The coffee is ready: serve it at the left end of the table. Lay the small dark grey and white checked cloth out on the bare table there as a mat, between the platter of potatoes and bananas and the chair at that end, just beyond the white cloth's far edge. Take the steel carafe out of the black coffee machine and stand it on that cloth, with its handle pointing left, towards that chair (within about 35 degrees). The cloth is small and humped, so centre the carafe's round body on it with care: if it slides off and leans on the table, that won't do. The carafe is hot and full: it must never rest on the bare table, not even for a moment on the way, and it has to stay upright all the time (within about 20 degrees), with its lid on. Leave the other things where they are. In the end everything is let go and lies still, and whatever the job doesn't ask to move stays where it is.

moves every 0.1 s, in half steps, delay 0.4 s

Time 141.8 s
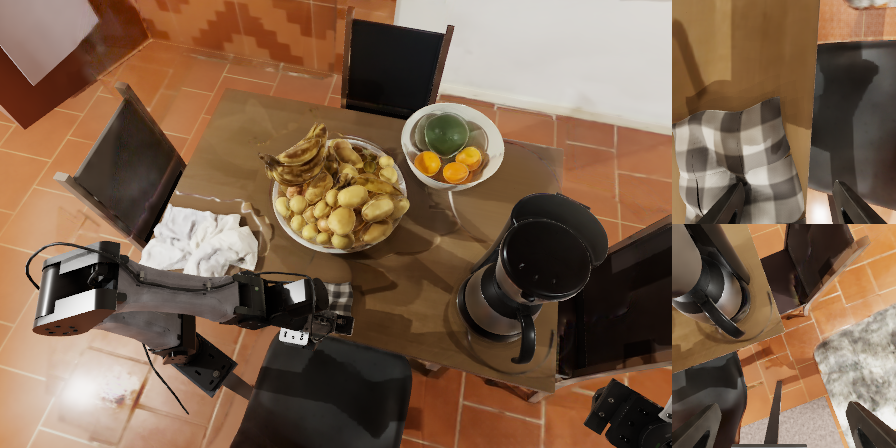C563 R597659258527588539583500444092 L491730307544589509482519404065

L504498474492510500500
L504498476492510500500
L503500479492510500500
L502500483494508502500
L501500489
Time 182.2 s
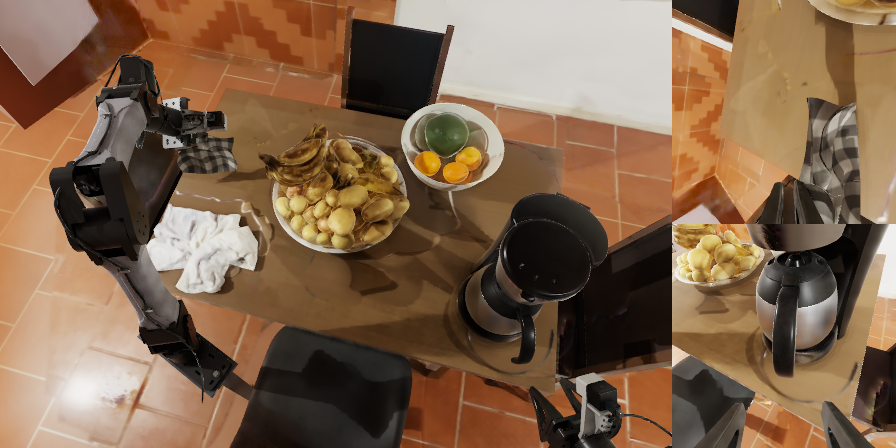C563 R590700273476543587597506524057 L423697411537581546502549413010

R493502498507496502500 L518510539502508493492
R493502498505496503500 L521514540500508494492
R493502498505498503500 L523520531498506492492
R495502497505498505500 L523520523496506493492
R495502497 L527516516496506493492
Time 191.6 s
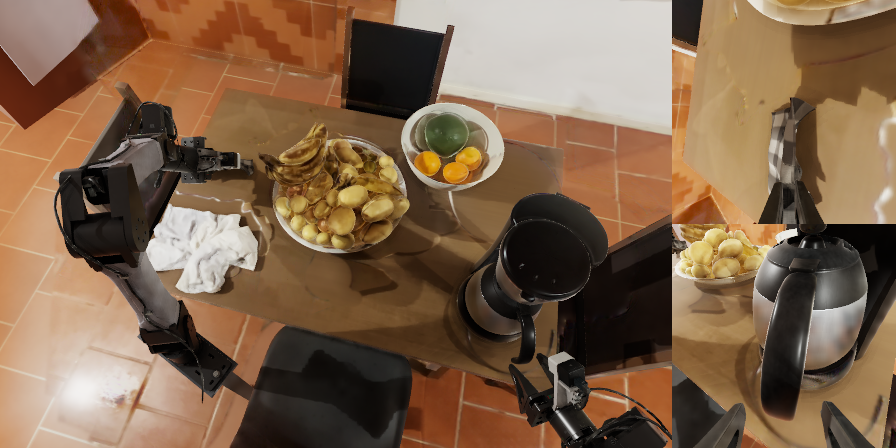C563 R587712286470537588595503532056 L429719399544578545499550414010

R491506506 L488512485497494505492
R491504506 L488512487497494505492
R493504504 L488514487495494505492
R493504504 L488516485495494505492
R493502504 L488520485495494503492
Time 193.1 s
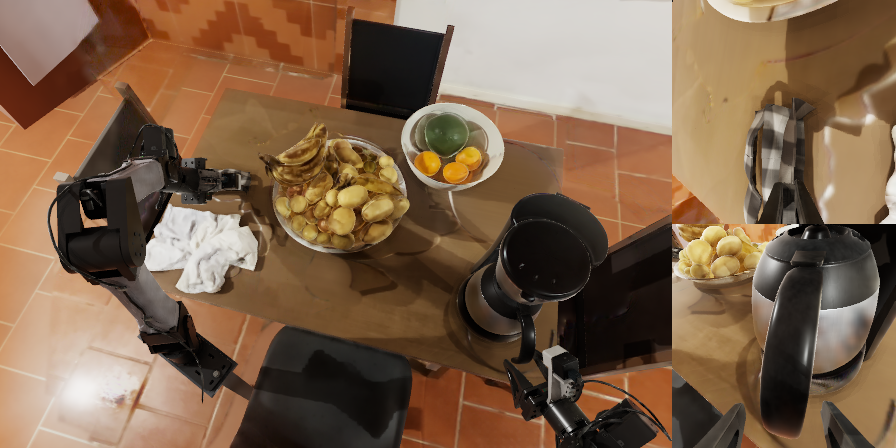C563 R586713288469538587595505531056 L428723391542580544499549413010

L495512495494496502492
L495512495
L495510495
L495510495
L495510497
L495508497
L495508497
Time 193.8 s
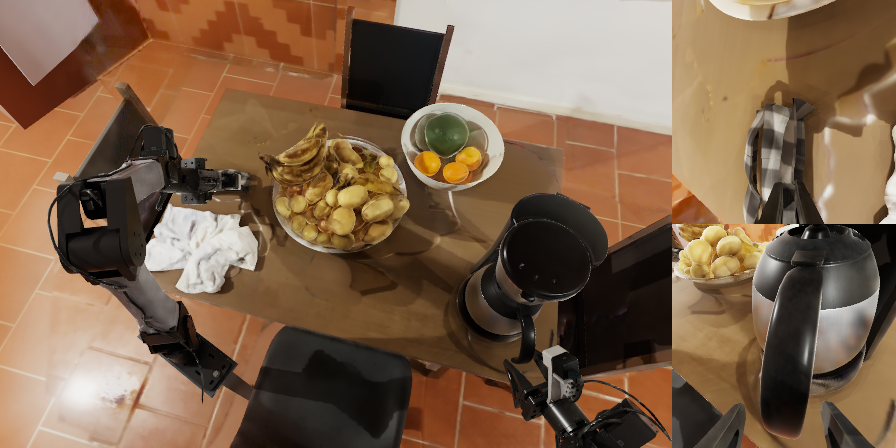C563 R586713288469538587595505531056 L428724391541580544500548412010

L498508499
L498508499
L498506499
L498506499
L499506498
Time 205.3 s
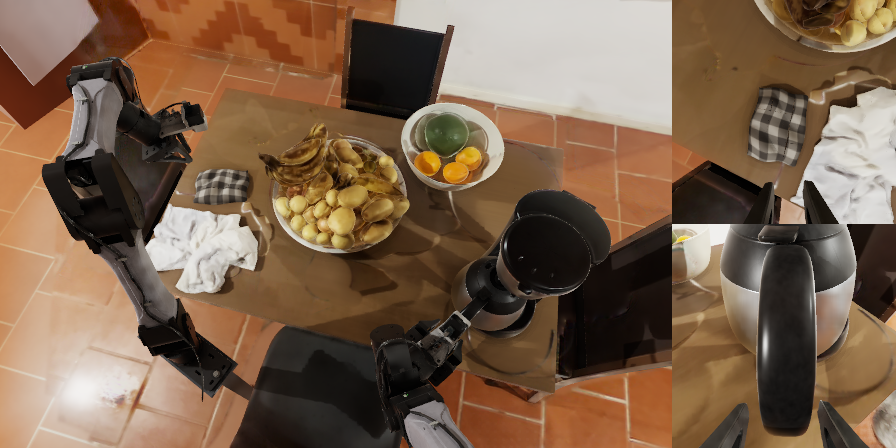C563 R554715300566544561568500427052 L417695390544589510523499403022

R499494502
R498496501
R500496500
R500496500
R498496501
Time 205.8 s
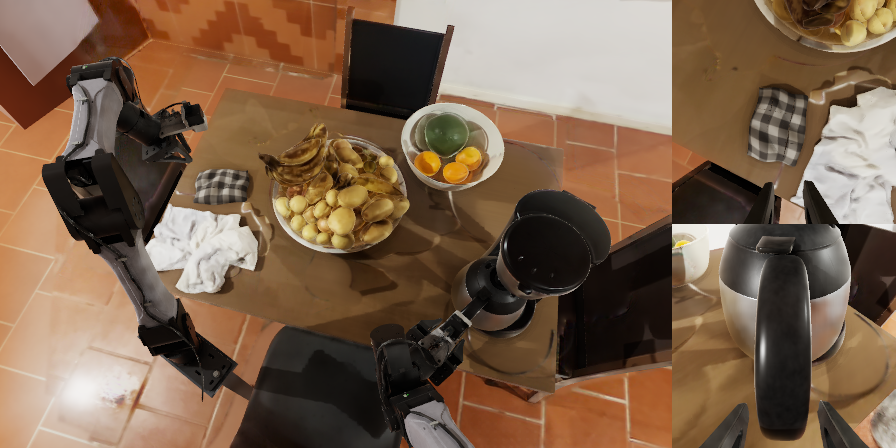C563 R555714300567543561568499426052 L417695390544589510523499403022

R498496501
hold
hold
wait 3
R492496494 L510498491499498498534
R484490486 L520496482501494498534
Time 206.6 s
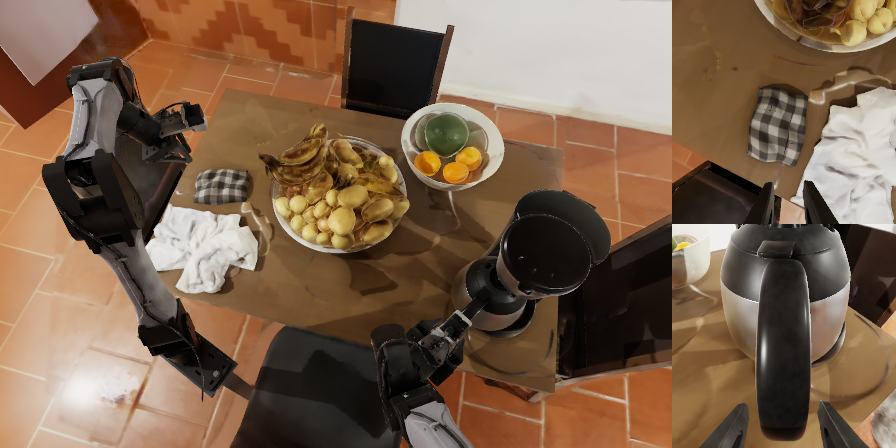C563 R555714300567543561568499426052 L417695390544589510523499403022

R474478472 L539490461500488494517
R464466466503500503500 L561480441499484490500
R468462473508502506500 L562478443499486490500
R482452478509502510500 L565478442498484486500
R494446477505500511500 L567486441498482484500
R499440471502498514500 L574488433495480483500
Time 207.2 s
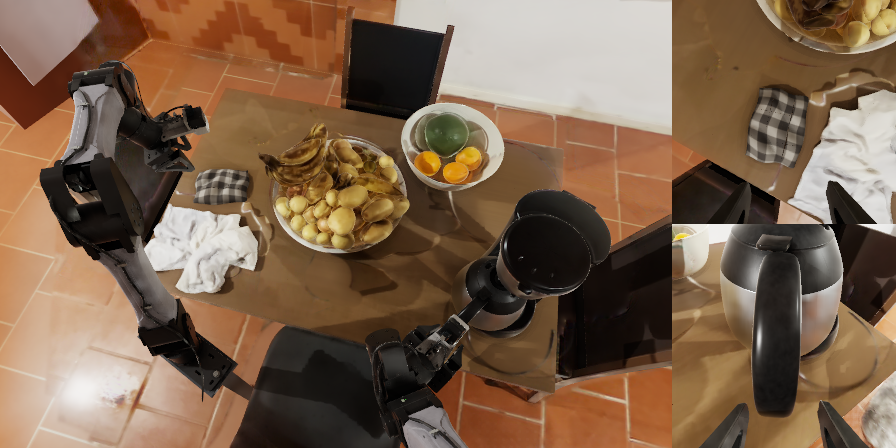C563 R552713294567545559569493428052 L420695387543589514527502404056

R492456486504496514500 L557488448494484485500
R503458489498494517500 L557488448494484485500
R516456481490492517500 L561494447494482485500
R527440476487488520500 L573492431494482483500
R516452490492488517500 L554492447494484485500
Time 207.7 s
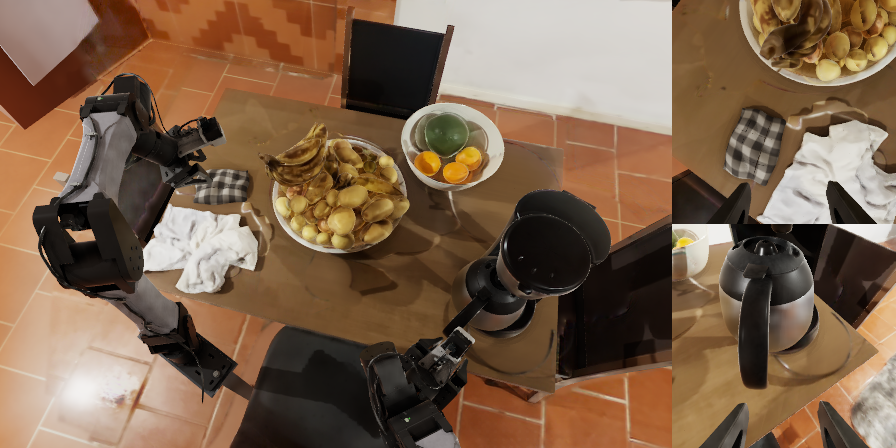C563 R552701287564548560569496428052 L433689376546586523537505407056

R516458490488486516500 L553494449492484486500
R522464482479484514500 L557502448492482486500
R531448475479482516500 L568504437492482486500
R516454490489482513500 L547504449491482490500
R518460489487482514500 L543510452492482492500
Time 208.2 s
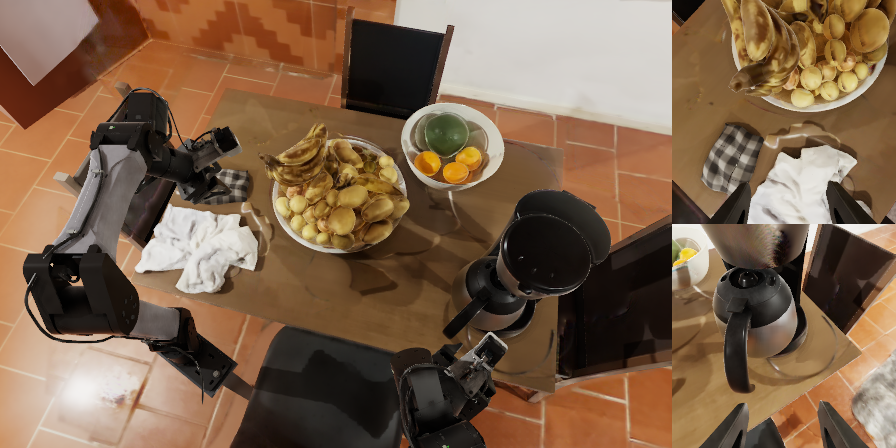C563 R557691282559556558571499430052 L443686368549582529544506410056

R526468481481482515500 L550518452492482494500
R539456475482482517500 L560518443492482492500
R520462489489482513500 L537516459492482494500
R518466491489478513500 L534520462491478496500
R529472484483480515500 L543526460493478496500
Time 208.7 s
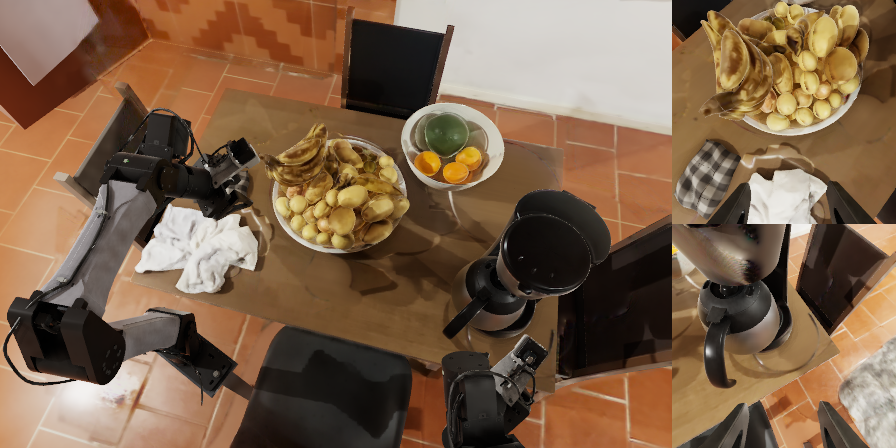C563 R567682275553567553573497432052 L456684358554577534548505413056

R544464478483482515500 L555524451495480495500
R525472493489480513500 L530524465493478498500
R524478496487476514500 L528524472494476500500
R530478490484478517500 L538526470498476499500
R544466487484478517500 L550524460499476496500
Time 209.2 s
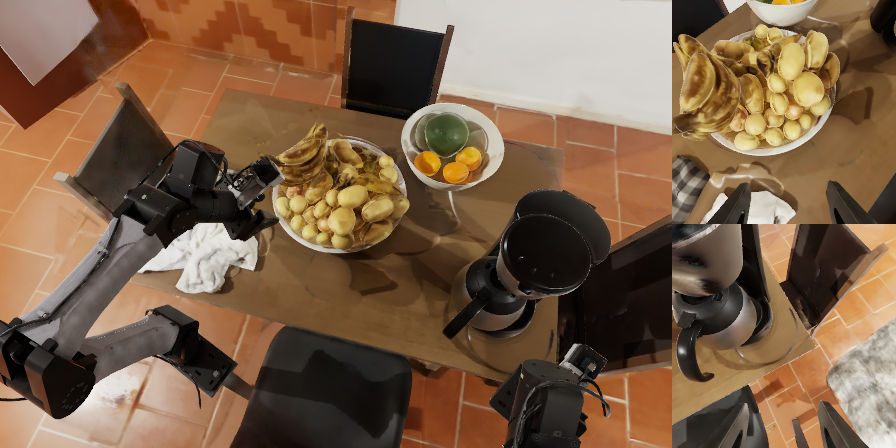C563 R578672268547574548574498432052 L470683348558572538551503414056

R529474499491478513500 L528524474499476498500
R525478502493476512500 L526522481500472500500
R526478497489478515500 L535520476504474499500
R540472494489482515500 L549522467503474497500
R526480506495482512500 L527530485502474501500
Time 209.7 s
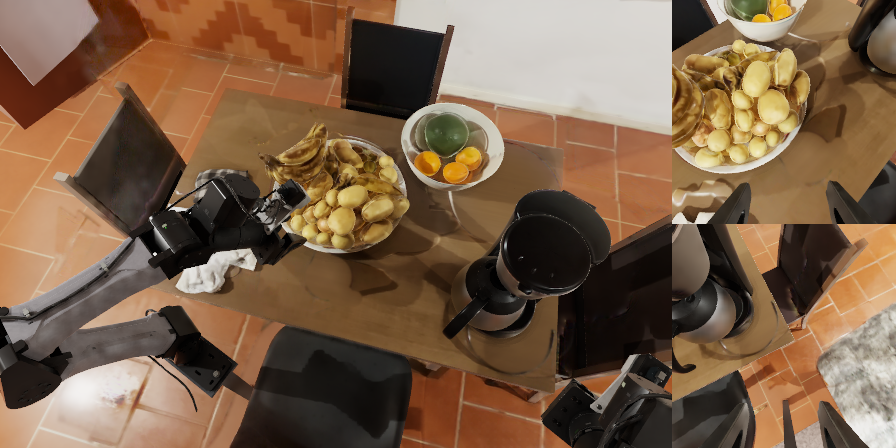C563 R588665261540581542576496435052 L482683338561569540555500416056

R515490509498482509500 L526532487502472501500
R508492508498484509500 L534528481506474500500
R514492507499488511500 L550528469506476498500
R511496512498490509500 L529524484506476500500
R504504514500490508500 L531514486508474498500
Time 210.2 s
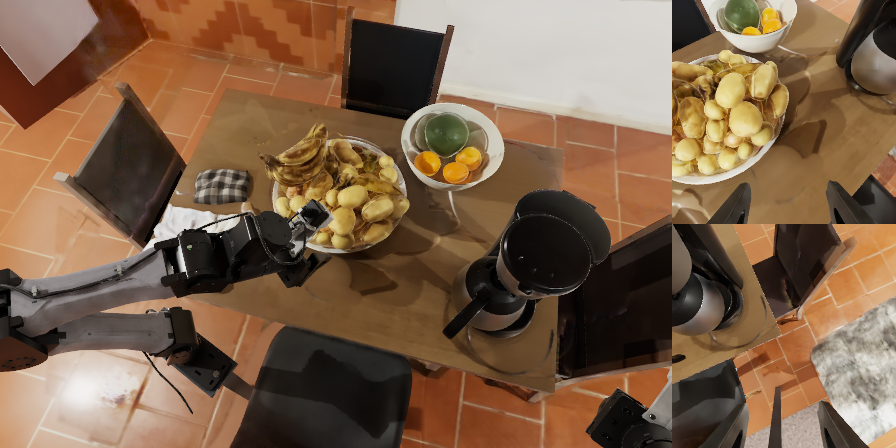C563 R595660257534586538579496439052 L492683330561564546561499421056

R498506515500490508500 L542506477511474493500
R497506513502492508500 L557506465512474491500
R500506515502494508500 L537500482511476493500
R500506515502494508500 L537498482512474491500
R499506513502496508500 L543498476513474488500
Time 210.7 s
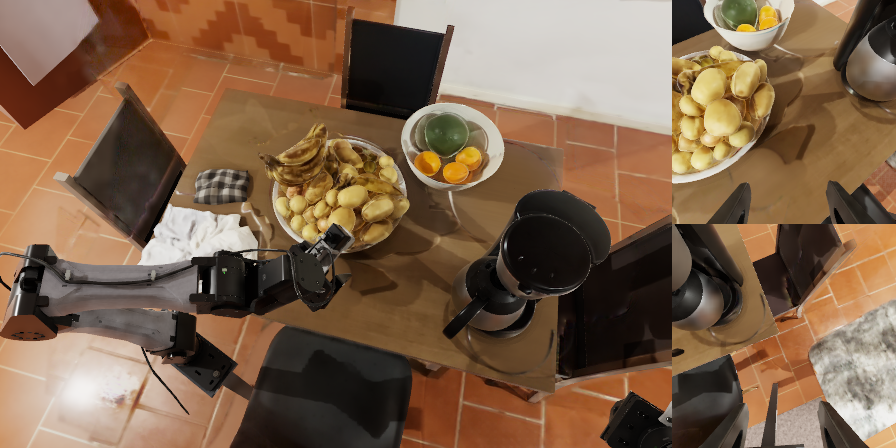C563 R597658256532587538581496441052 L502688321558563551566501425056

R498504507 L556506461514474490500
L538506478512476491500
L537502476513476488500
L542502471513474488500
L555508457516474490500
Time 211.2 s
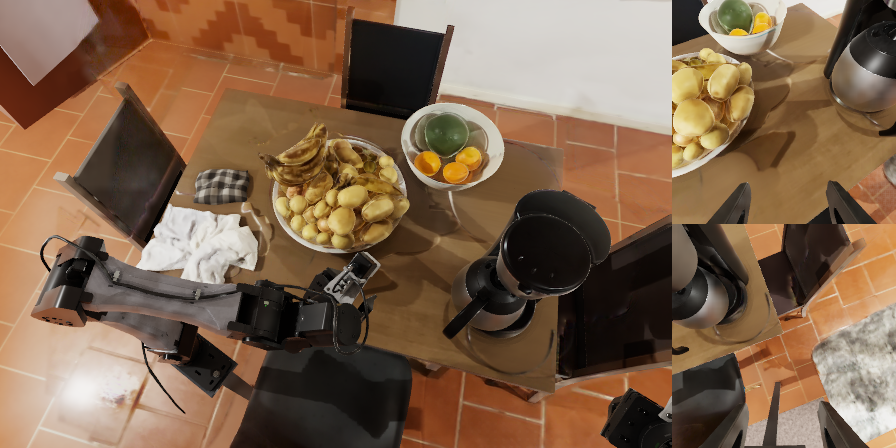C563 R597659258527588539582500443052 L514691311555559560573502431056

L539508473512478491500
L539506475513478488500
L544504470515478488500
L559512456515478488500
L561522455518478491500
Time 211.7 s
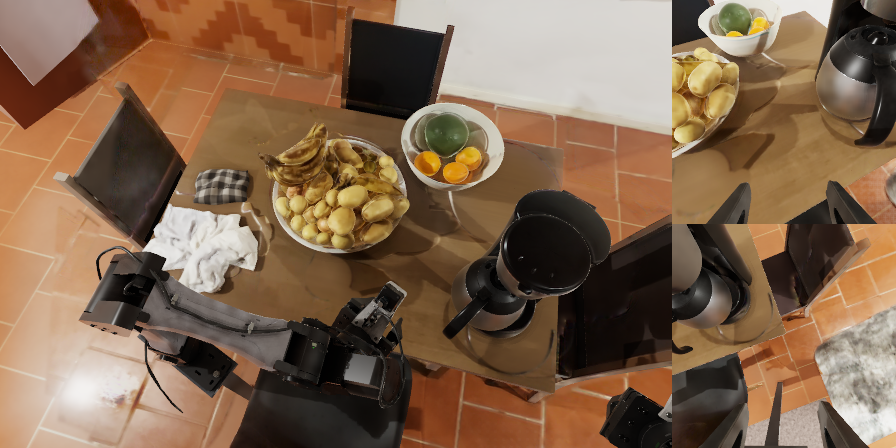C563 R597659258527588540583500444052 L523694302551555567579503438056

L563520463518476489500
L558518468517478487500
L539510482513484486500
L534508487513488486500
L530508488514490490500
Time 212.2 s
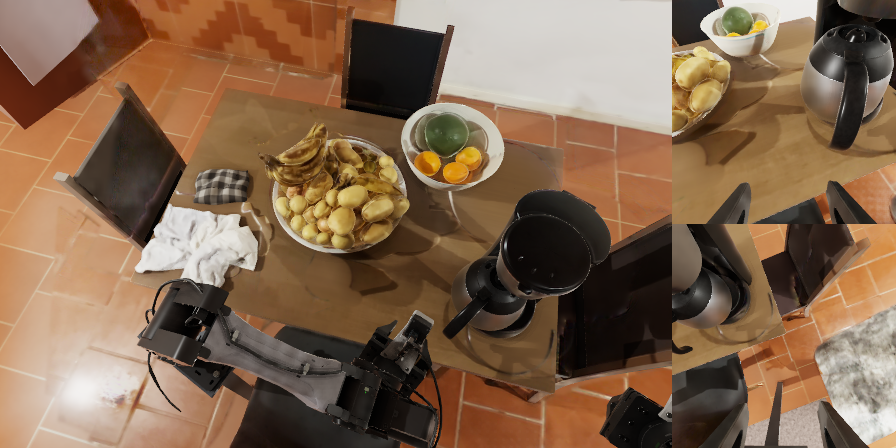C563 R597659258527588540583500444052 L536698293542549576585507448056

L530514488515490496500
L524520488514492498500
L522516490514494496500
L518510491514496496500
L516510492514496496500
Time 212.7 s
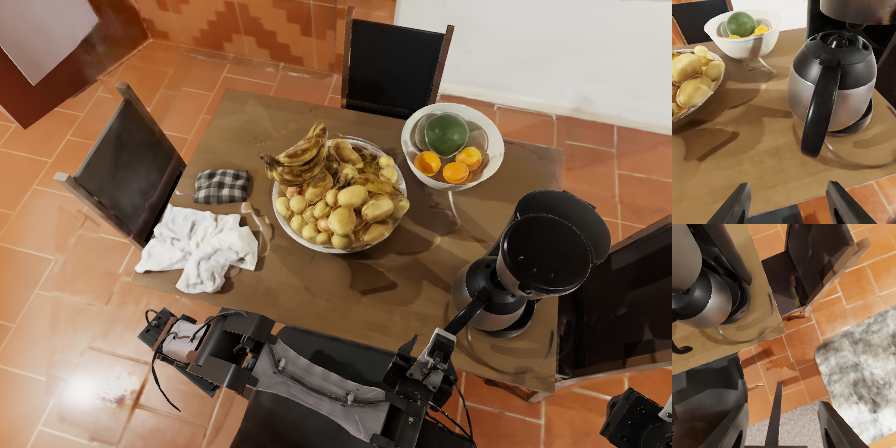C563 R597659258527588540583500444052 L542700290538545580589505455056

L514512492514496498500
L516516492513496501500
L514516492512496499500
L511514495512498499500
L505510497512500499500
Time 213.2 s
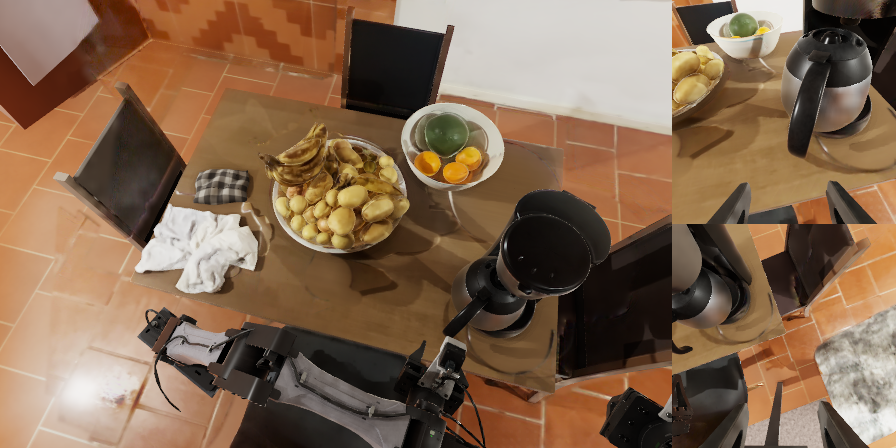C563 R597659258527588540583500444052 L546702288535543583591505458056

L503508497511500501500
L501506498511502501500
L501508498511502501500
L500510500511502503500
L498512501509500504500
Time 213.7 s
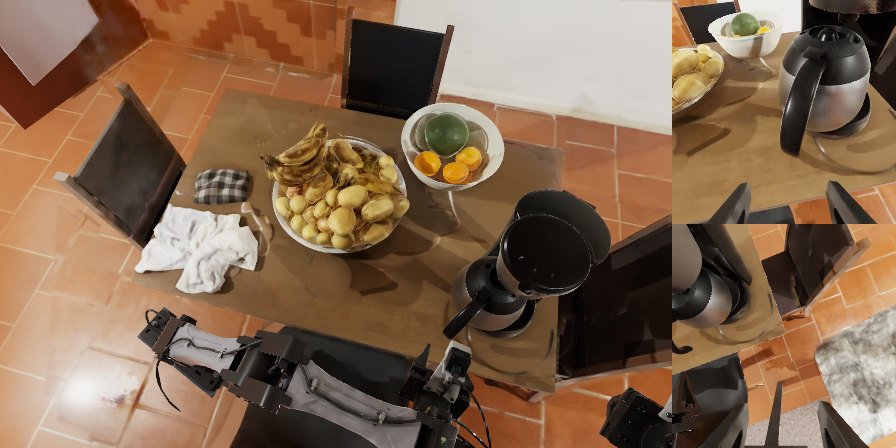C563 R597659258527588540583500444052 L547703288534543584591505460056

L499512502505500505500
L500504500
L498496501
L498496501
L498496501
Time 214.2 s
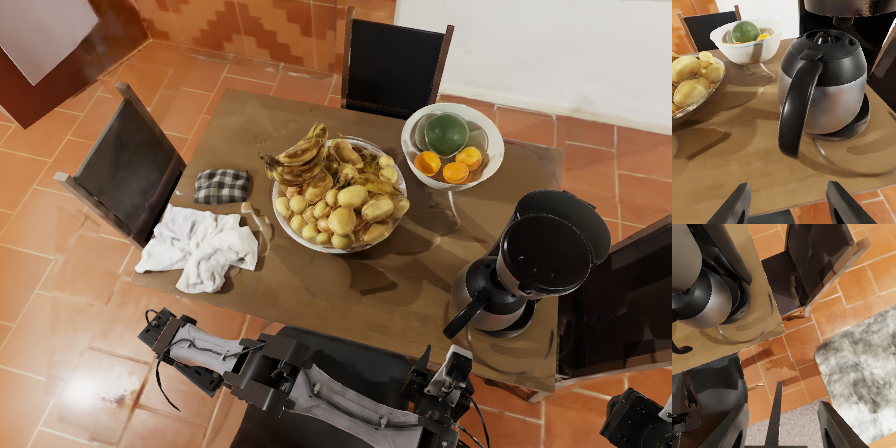C563 R597659258527588540583500444052 L548704287534539585591508460056

L500496500
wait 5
L502500506
L503506510500498500500
L508516523501496502500
L513528536501492502500
L516538545501492502500
L519544551501490504500
L511540543504492507500
L510538537504496509500
L512528530502498506500
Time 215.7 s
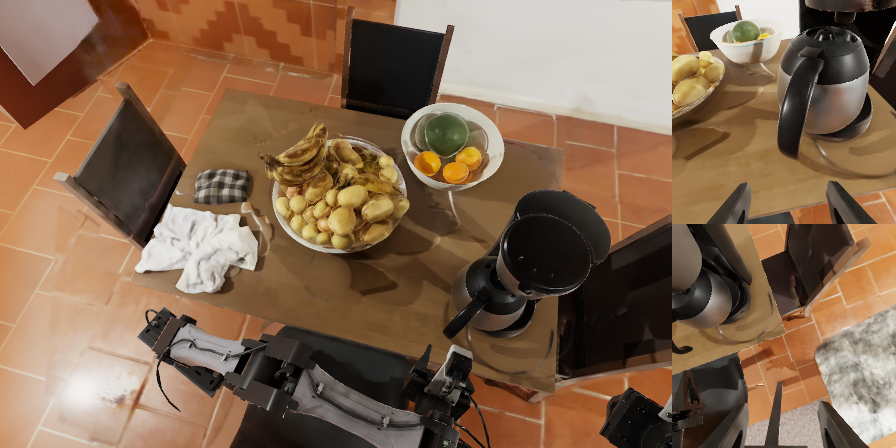C563 R597659258527588540583500444052 L549706289534539586592505461056

L509522533504498507500
L501524529504498509500
L501524529504498509500
L501524527504500509500
L502524531503500510500
